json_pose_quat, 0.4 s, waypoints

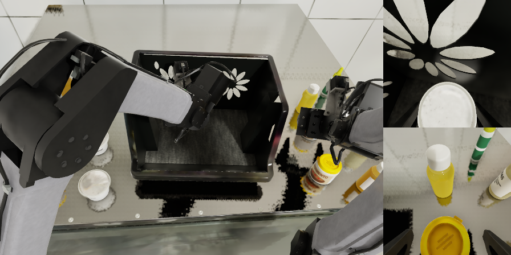R 340 -404 51, 74 -21 -64, -27 -96 1, 87. L 426 -57 40, 76 7 -65, 10 -100 1, 64. Camera -74 3 556, 63 -12 -76, -12 -99 5
{"right": {"position": [0.340, -0.404, 0.051], "rotation": [0.061, 0.898, -0.120, 0.418], "gripper": 0.087}, "left": {"position": [0.426, -0.057, 0.040], "rotation": [0.017, -0.907, -0.047, -0.419], "gripper": 0.064}}

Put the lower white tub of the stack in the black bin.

{"right": {"position": [0.339, -0.403, 0.050], "gripper": 0.026}, "left": {"position": [0.424, -0.057, 0.040], "rotation": [0.018, -0.907, -0.047, -0.419], "gripper": 0.080}}
